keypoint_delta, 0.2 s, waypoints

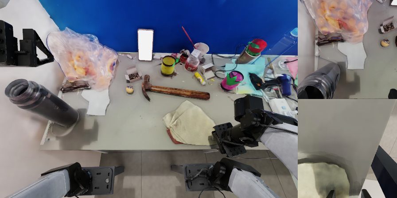R 274 519 66, -1 100 -3, 22 -3 -97, 32. L -268 216 208, 0 88 48, 100 -1 1, 95. Camera 542, 1 90 44, 100 -1 0

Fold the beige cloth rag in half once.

R501505504511499475497501537
